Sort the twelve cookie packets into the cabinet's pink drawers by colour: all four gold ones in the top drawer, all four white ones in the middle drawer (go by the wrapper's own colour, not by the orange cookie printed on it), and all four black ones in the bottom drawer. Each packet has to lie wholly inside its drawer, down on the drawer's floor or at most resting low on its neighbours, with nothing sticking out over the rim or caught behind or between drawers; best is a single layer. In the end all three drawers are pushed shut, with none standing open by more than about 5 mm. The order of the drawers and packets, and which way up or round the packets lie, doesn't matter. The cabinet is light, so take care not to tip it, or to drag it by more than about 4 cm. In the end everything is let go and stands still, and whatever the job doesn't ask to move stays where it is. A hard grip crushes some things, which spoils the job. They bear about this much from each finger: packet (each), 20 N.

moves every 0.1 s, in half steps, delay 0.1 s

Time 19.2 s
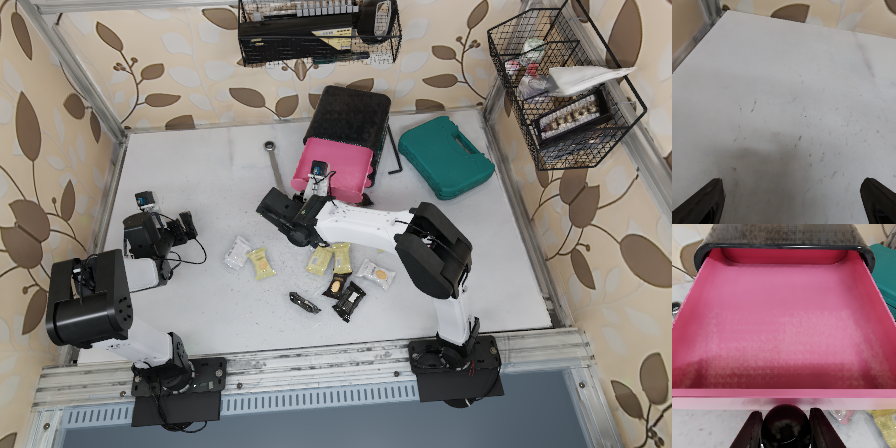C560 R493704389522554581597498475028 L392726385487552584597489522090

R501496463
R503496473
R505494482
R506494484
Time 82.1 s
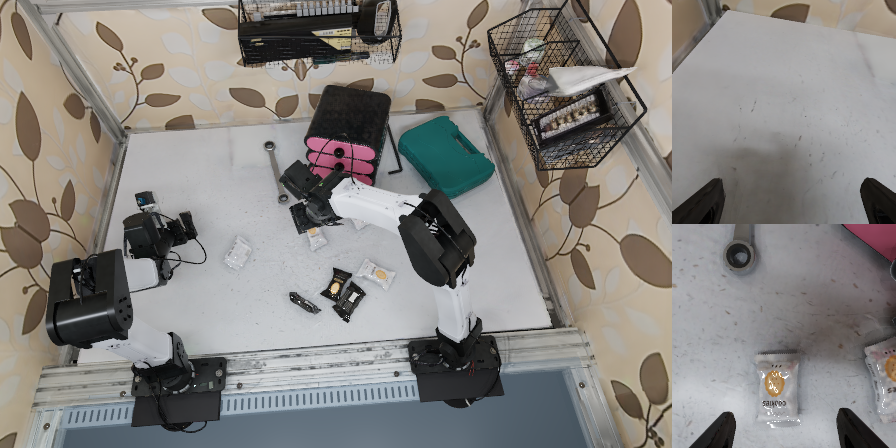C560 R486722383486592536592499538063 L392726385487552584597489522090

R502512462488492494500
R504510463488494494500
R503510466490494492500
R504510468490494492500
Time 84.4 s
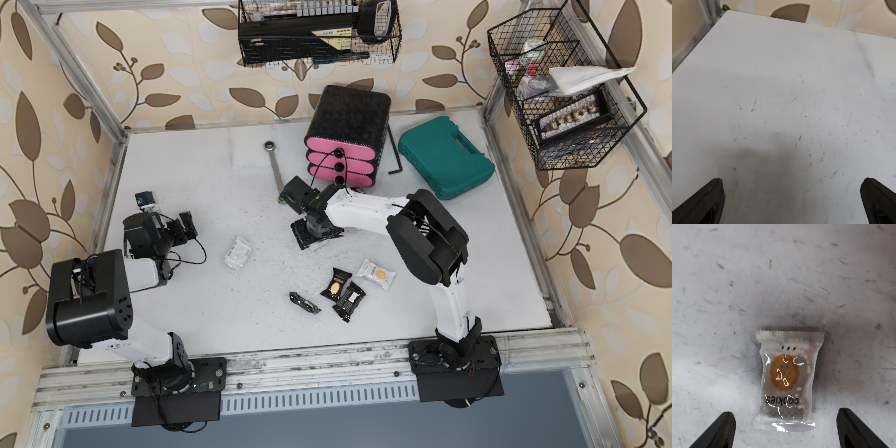C560 R486733378488595528590498543063 L392726385487552584597489522090

R492540520
R494528516501502502495
R496520512501502502495
R500516510500502500493
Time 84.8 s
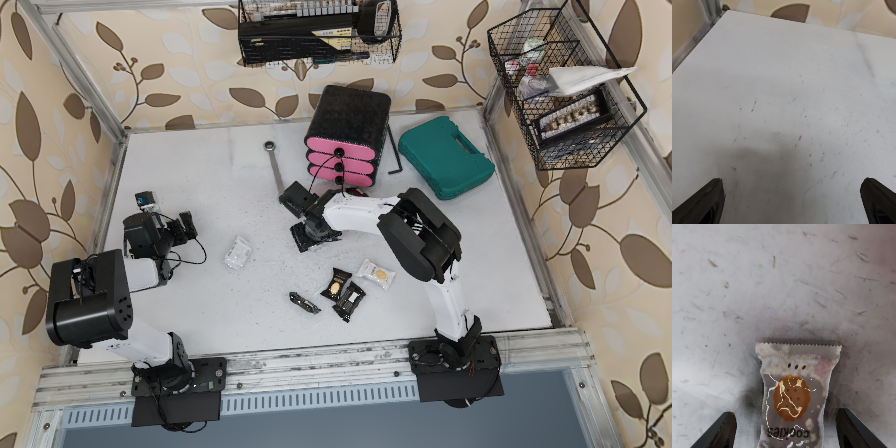C560 R484739379487595529590499544061 L392726385487552584597489522090

R501514509500502500493
R503514508499502498493
R503514508499502498493
R505512507499502498493
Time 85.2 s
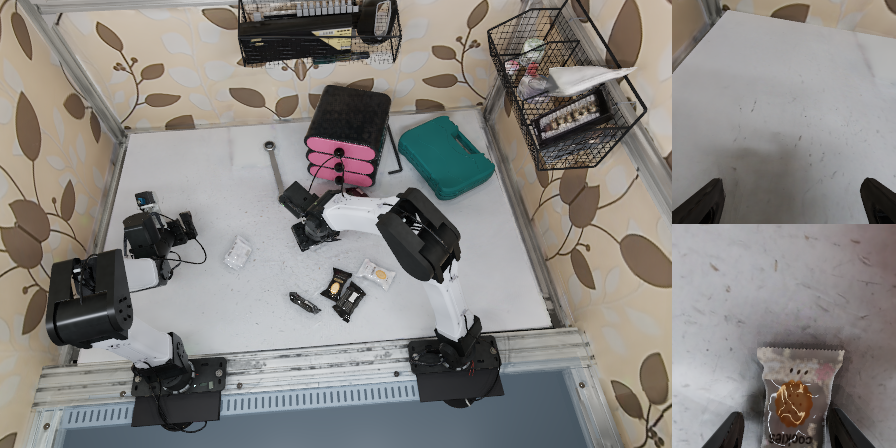C560 R484739379487595529590499544051 L392726385487552584597489522090

R503506508500502500495
R500500507501502502494
R498498504
R498498501500500500495
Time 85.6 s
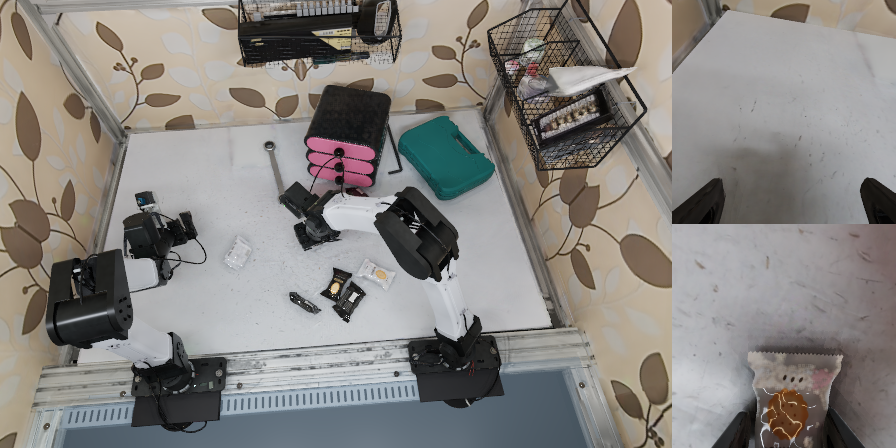C560 R485741380487595529590499543043 L392726385487552584597489522090

hold
R500498500500500500495
hold
R500498500500500500494
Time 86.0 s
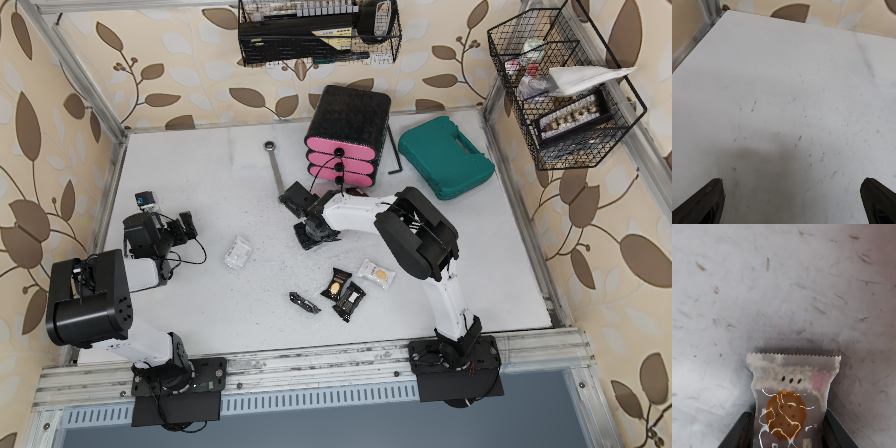C560 R484741380487595529590499543038 L392726385487552584597489522090

R500498500500500500495
hold
hold
R500488500500500500495
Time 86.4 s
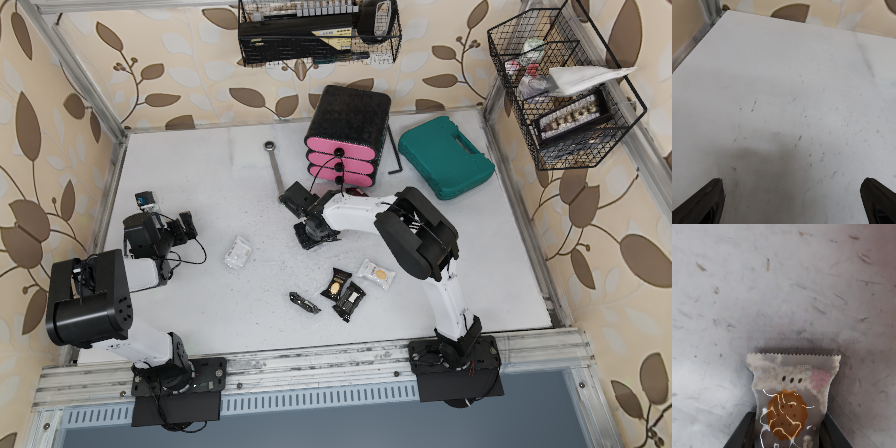C560 R484741380487595529590499543034 L392726385487552584597489522090

R500478500500500500495
R500460500500500500493
R500444500500500500495
R500422500501500502495
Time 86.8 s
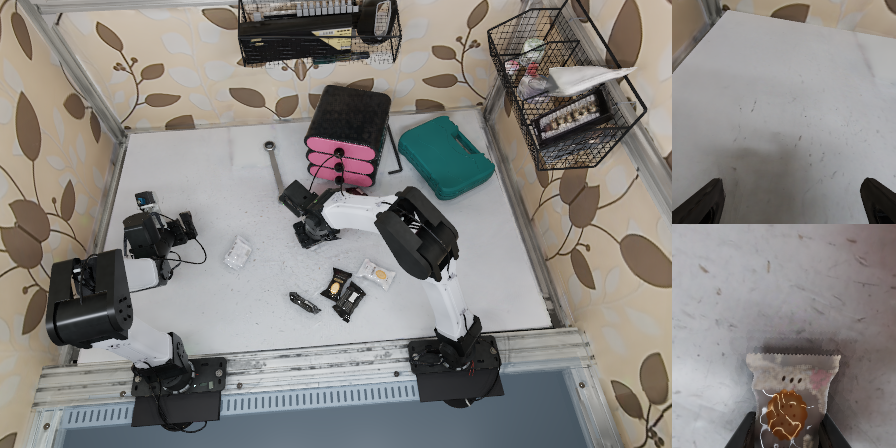C560 R484739380488595529590498543033 L392726385487552584597489522090

R502402499501500502507
R502402496
R504410495
R509442491
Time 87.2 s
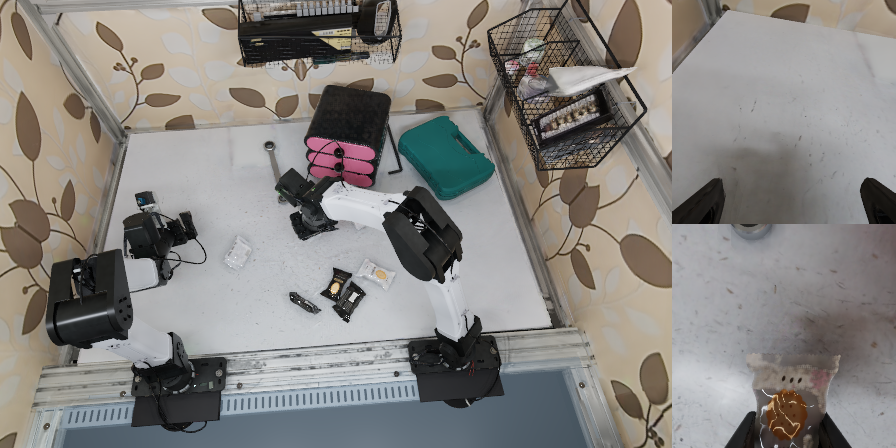C560 R483731381488595529590498543033 L392726385487552584597489522090

R510464490
R509476491
R504474495
R500474497
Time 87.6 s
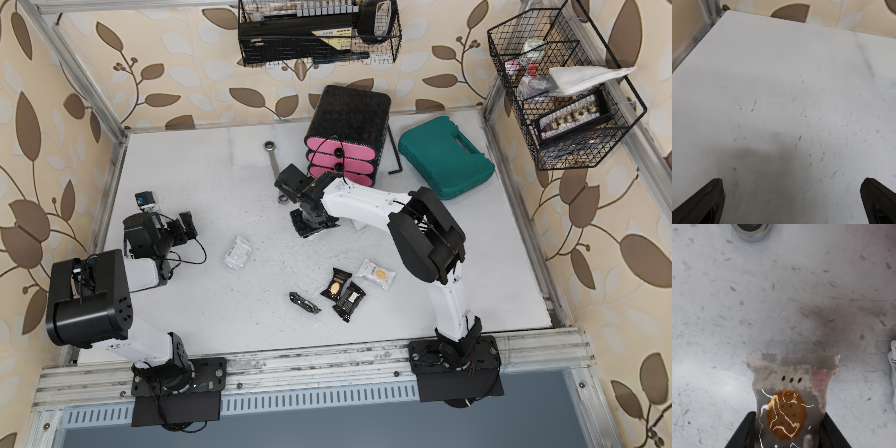C560 R484727381489595528590498543033 L392726385487552584597489522090

R499472498
R499474498503500505500
R497478500
R497488500
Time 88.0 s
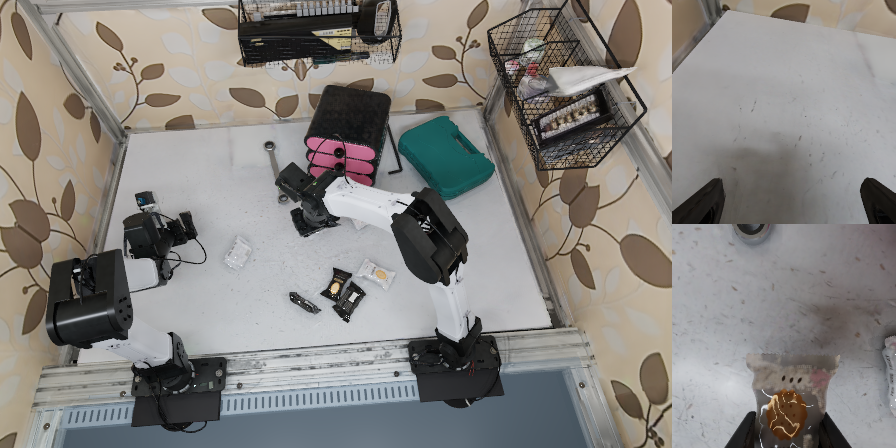C560 R485725380489595528590498543033 L392726385487552584597489522090

hold
hold
hold
R500504500
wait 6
R519504499500504500500
R538504498500508500500
R576506493500516500500
